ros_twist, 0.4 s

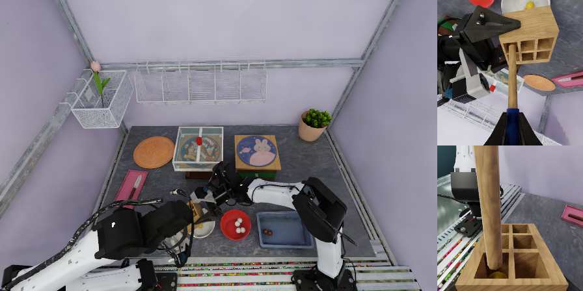R 198 144 145, -41 85 -32, 90 43 -1, 70. L 158 183 272, 68 -13 -72, -25 88 -40, 13. Camera -113 52 887, 64 0 -77, -2 -100 -1

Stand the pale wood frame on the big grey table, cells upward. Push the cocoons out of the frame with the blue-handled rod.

right_twist: {linear: {x: 0.000, y: 0.000, z: 0.000}, angular: {x: 0.00, y: 0.00, z: 0.00}}
right_gripper: {position: 0.046}
left_twist: {linear: {x: 0.007, y: -0.011, z: -0.019}, angular: {x: 0.04, y: 0.02, z: 0.00}}
left_gripper: {position: 0.000}
